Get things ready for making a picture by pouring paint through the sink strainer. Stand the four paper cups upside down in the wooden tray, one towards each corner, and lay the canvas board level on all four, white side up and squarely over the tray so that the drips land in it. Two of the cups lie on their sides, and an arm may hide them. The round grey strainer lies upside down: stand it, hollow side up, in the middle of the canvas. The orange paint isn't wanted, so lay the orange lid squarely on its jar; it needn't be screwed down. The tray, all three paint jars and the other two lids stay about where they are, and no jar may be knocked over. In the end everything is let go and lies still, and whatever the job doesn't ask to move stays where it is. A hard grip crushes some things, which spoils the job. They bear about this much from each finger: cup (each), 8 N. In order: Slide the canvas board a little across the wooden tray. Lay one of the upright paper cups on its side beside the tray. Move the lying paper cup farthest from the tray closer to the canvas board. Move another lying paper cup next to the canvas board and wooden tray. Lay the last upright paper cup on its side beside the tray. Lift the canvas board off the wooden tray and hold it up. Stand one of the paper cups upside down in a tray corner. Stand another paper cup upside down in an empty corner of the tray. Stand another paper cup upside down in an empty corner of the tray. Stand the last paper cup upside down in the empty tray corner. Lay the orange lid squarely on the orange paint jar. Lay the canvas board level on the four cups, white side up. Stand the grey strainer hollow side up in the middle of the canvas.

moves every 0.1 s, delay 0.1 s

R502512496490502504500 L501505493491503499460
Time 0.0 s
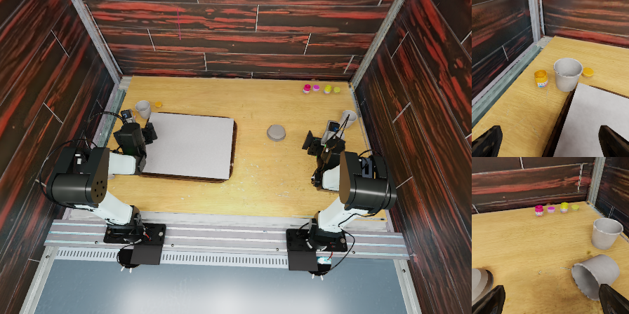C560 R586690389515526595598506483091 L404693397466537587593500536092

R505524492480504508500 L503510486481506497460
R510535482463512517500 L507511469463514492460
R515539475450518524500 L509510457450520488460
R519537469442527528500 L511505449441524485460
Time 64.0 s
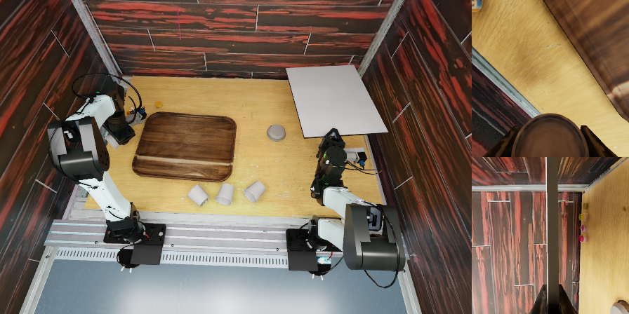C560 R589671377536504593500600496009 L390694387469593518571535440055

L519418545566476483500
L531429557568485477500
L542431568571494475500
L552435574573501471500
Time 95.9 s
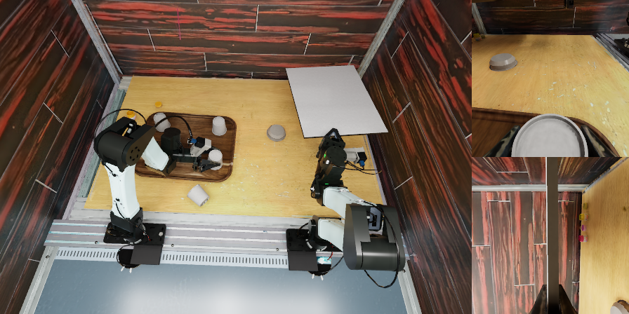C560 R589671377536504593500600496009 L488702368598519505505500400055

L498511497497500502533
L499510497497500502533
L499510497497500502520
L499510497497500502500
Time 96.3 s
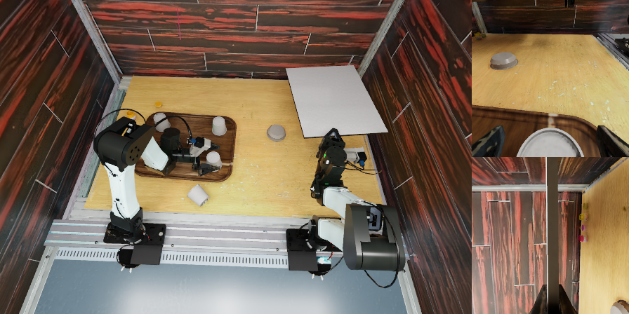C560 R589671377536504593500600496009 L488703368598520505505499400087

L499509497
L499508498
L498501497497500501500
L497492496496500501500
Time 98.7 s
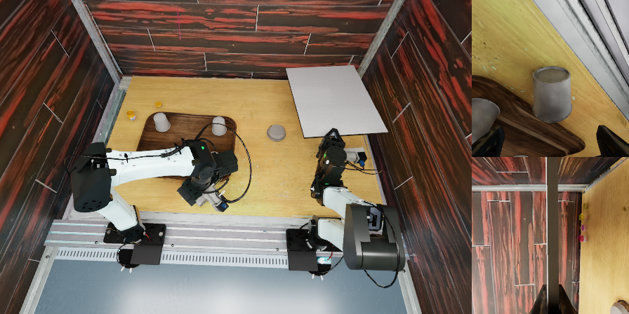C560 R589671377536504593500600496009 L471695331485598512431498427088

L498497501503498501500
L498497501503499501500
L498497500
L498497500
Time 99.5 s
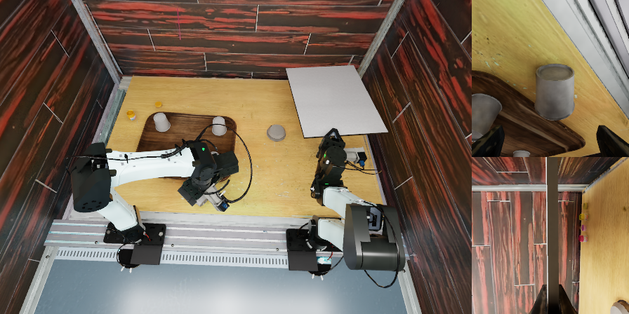C560 R589671377536504593500600496009 L471695332484598516432501426088

L499498499
hold
hold
hold
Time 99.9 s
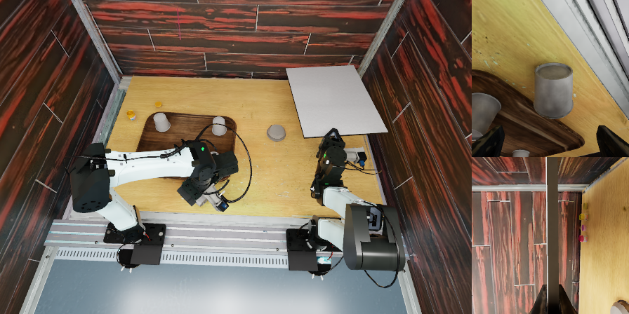C560 R589671377536504593500600496009 L471695332484597515432501426088

hold
L501502500
L502503501501500500500
L502509501502499501500
L503514501503499502500
L503520502504499503500
L504524503505499504500
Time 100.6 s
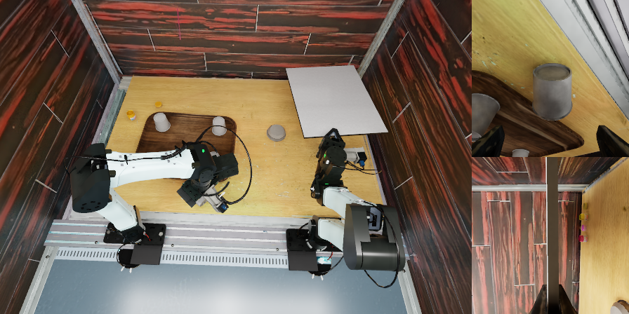C560 R589671377536504593500600496009 L471696331483597517432501426088

L504526503505498504500
L504526503505498504500
L503525503505498504500
L503525503505498504500
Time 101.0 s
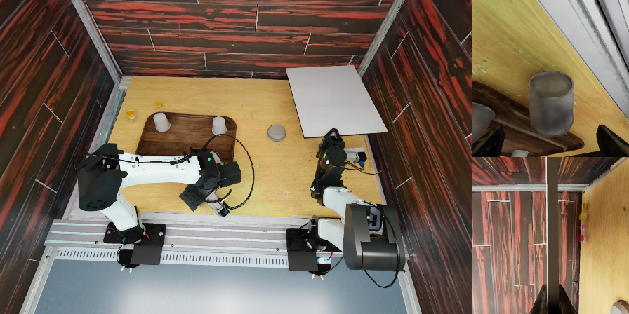C560 R589671377536504593500600496009 L471702331479596520433501426088

L503523502504498503500
L503521502503498502500
L503519502
L502518502
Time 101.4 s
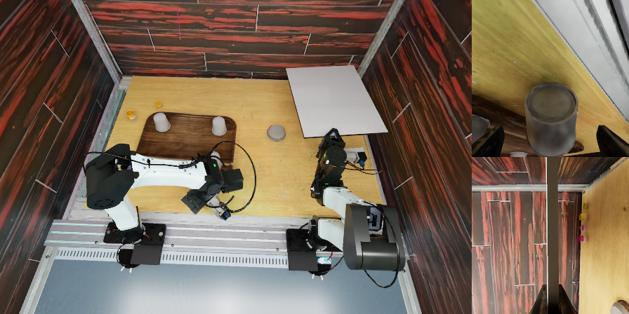C560 R589671377536504593500600496009 L471707331476594523433501425088

L502518502
L501518501
L503519502501500500500
L504520502
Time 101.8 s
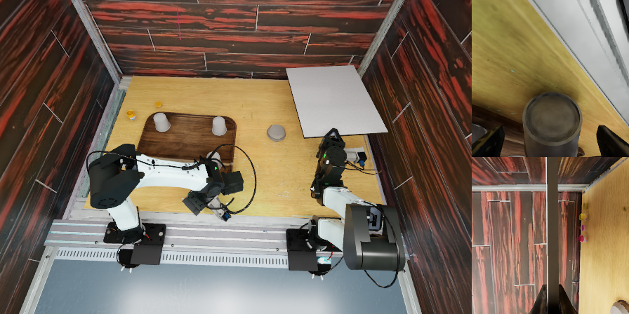C560 R589671377536504593500600496009 L471710331476594523434502425088

L501517501
L496513500500500502500
L495510500
L498507500
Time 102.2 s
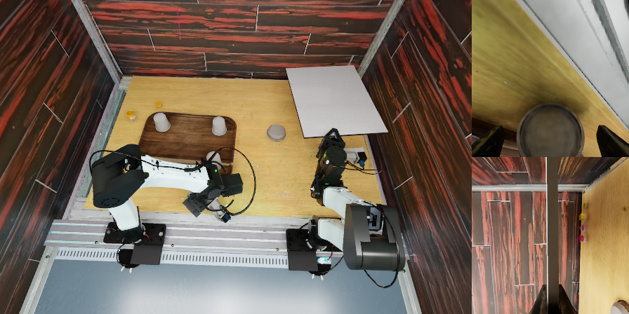C560 R589671377536504593500600496009 L471713330476594523434502425088

L499506501
L499506501
L499506501
L499506501
L499506501
L499505501
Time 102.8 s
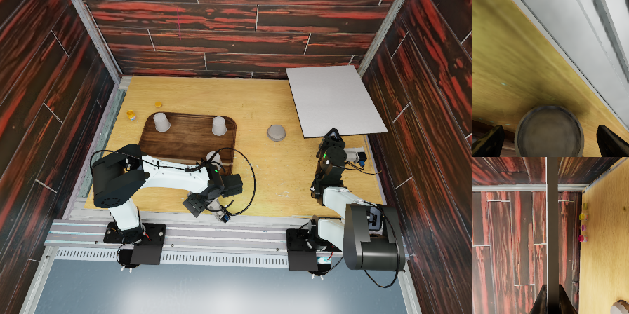C560 R589671377536504593500600496009 L470714330475594523434501425088

L500503501
hold
hold
hold
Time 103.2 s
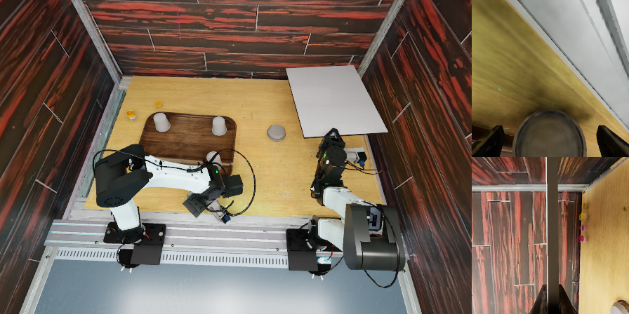C560 R589671377536504593500600496009 L470715331474594524434501425088

hold
L499500500500500500465
L499500500500500500465
L500500500500500500480
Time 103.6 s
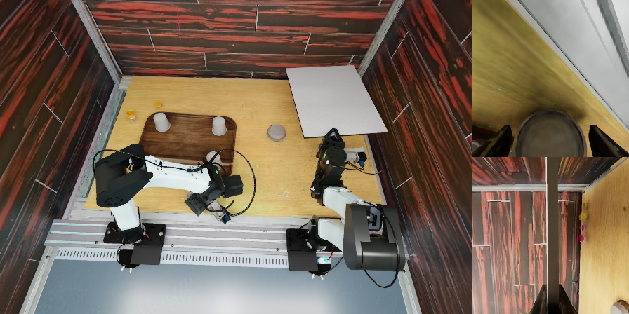C560 R589671377536504593500600496009 L470715331474594524434501425073

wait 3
L502491500500497494500
L504483500501495488500
L505463502502488473500
L506446507503482459500
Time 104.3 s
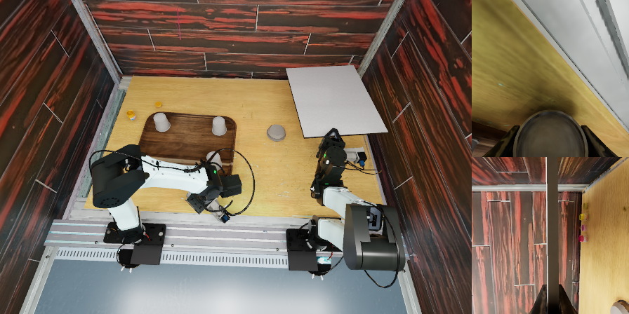C560 R589671377536504593500600496009 L470713331478595524435505424056

L497438515502477449500
L491439520502477445500
L480448525500479447500
L478454527499483448500
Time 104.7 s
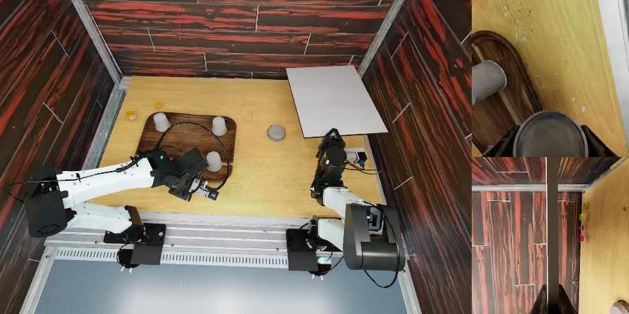C560 R589671377536504593500600496009 L464694337518594528468533411056

L477462532499486449500
L478466535501490448500
L477473541505492447500
L474474548510492446500
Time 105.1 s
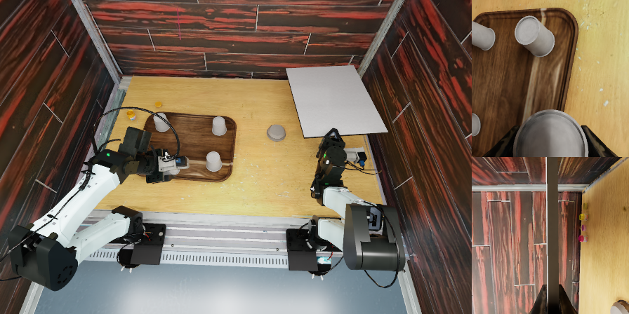C560 R589671377536504593500600496009 L447687350547580537518533407056

L467479554518492448500
L459481559524491452500
L458484554528490461500
L459483549530490470500
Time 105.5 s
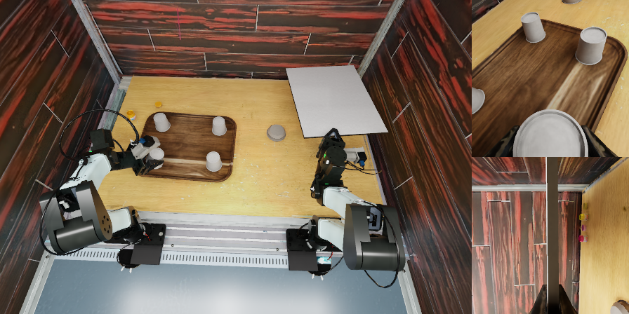C560 R589671377536504593500600496009 L432692366568552552554513417056

L468481539531494482500
L473480532531497490500
L486489513514497489500
L497501495495496485500
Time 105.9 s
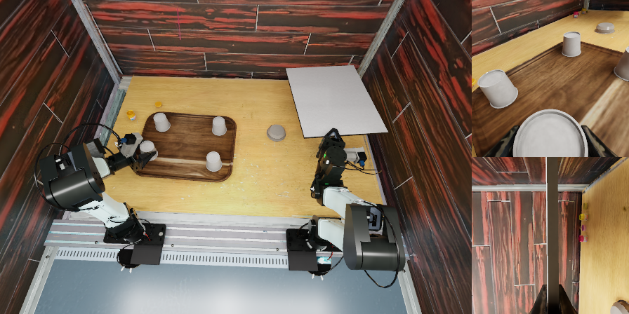C560 R589671377536504593500600496009 L422697376568528568568510428056

L503498491493499488500
L503496493496501492500
L502492497500502495500
L502491498502502497500
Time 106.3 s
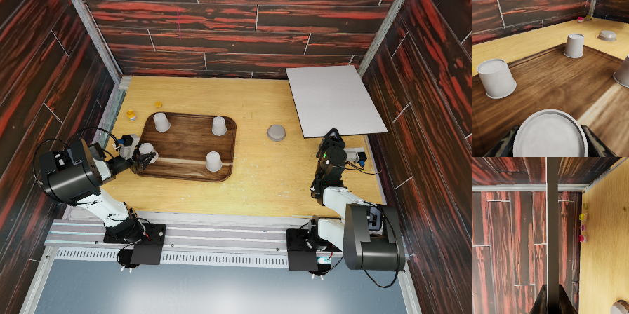C560 R589671377536504593500600496009 L422699375568527568572498430056

L501489499504502498500
L501489500505502498500
L501489500505502499500
L501491501504502500500
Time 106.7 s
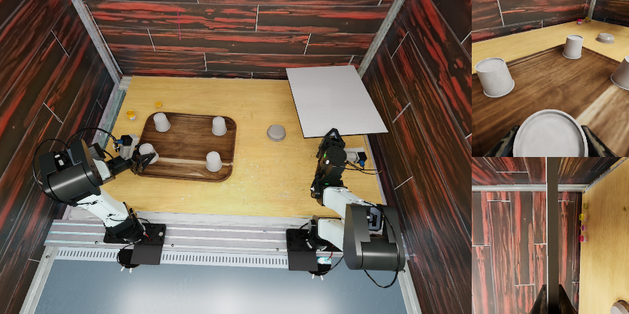C560 R589671377536504593500600496009 L422698374568526568571495430056

L500494500503501500500
L500497501
hold
hold
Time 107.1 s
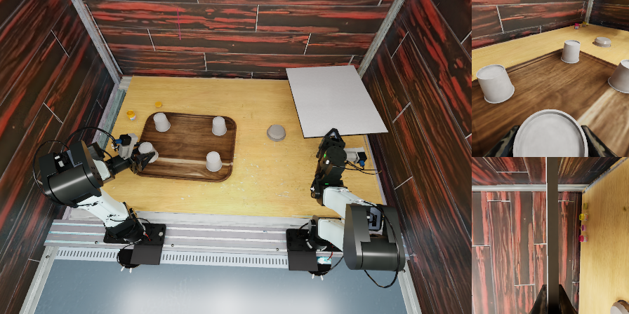C560 R589671377536504593500600496009 L422697374570524568570497429056

hold
hold
L500502499
L500502499
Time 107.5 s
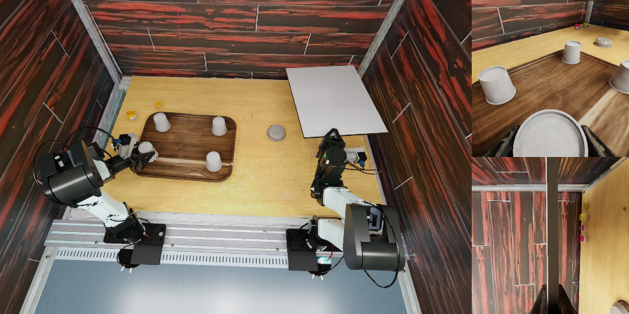C560 R589671377536504593500600496009 L422696375569523568570498429056

L500502499
L500502499
L500502499
L500504500500500501500
L500505500
L499510501501500501500
L499514502502500502500
L498517503503500503500
L498516504504500504500
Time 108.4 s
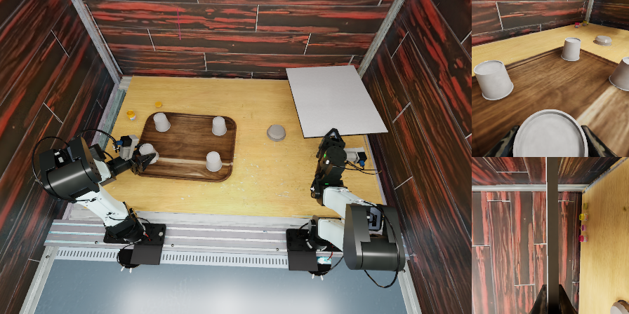C560 R589671377536504593500600496009 L422700374570524568570495429056

L497515505506500505500
L497514506507500506500
L499512503504500503500
L501508500500500501500
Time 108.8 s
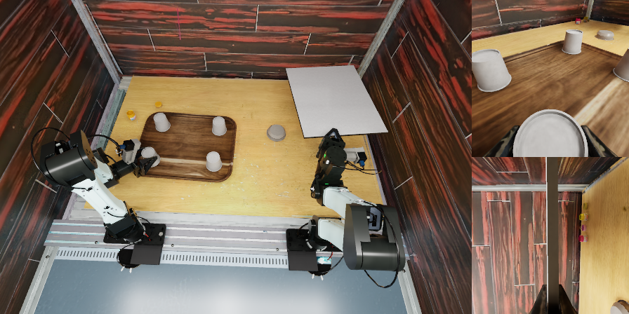C560 R589671377536504593500600496009 L422705375570524568570497429056

L501505500
L501505499
L501505499498499500533
L501505499498499500533
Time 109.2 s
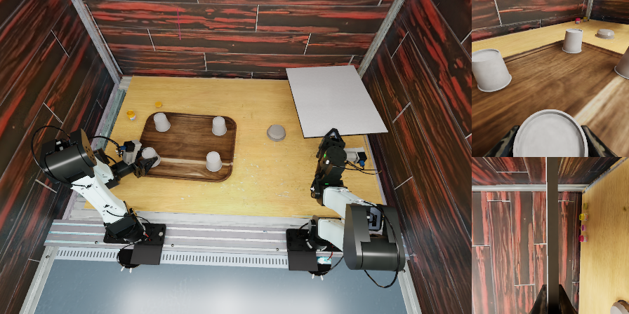C560 R589671377536504593500600496009 L422706375570523568570498429062

L501504500498499501519
L500503501
L499503502
L499503501
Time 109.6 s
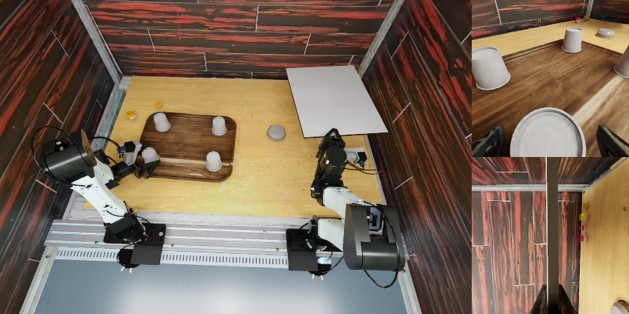C560 R589671377536504593500600496009 L422706374569524568571497429087

L498495500497496501500
L496487499494492502500
L494474492484482501500
L492466486474474501500
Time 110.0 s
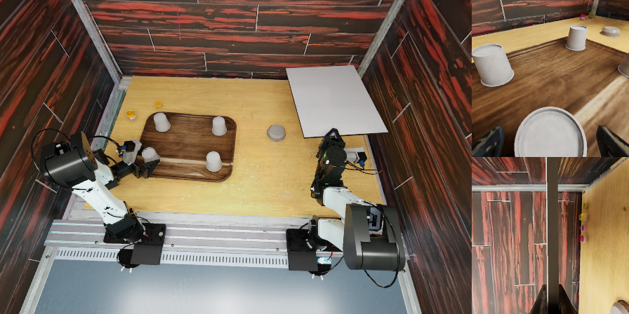C560 R589671377536504593500600496009 L421706374567526570573497432087

L484472487465467499500
L475486489456463496500
L458498503452460495500
L447499512454459498500
